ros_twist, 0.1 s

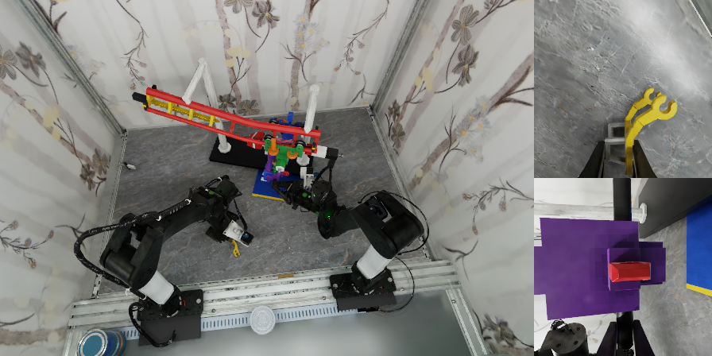R 322 -67 129, 63 76 -17, -6 -16 -98, 14. L 191 104 42, -17 -20 -96, -78 62 1, 23. Camera -129 -4 961, 50 -3 -86, -10 -99 -2

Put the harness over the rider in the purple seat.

right_twist: {linear: {x: 0.000, y: 0.000, z: 0.000}, angular: {x: 0.00, y: 0.00, z: 0.00}}
right_gripper: {position: 0.000}
left_twist: {linear: {x: 0.000, y: -0.001, z: 0.085}, angular: {x: 0.00, y: 0.00, z: 0.00}}
left_gripper: {position: 0.010}
